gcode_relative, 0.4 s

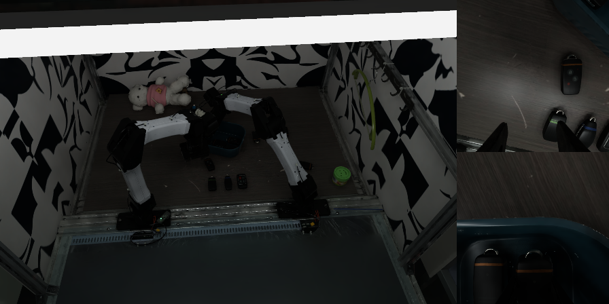R 423 53 32, 14 41 -90, 91 -40 -4, 31. L 202 102 107, 19 6 -98, 27 -96 -1, 50. Camera -668 36 1138, 65 -5 -75, -8 -100 0

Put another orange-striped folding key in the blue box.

T1 G91 G1 X-0.3 Y-1.2 Z-2.1 A0.0 B0.1 C-0.1 S0.0
T2 G91 G1 X0.6 Y0.3 Z0.1 A0.1 B-0.2 C0.2 S50.3
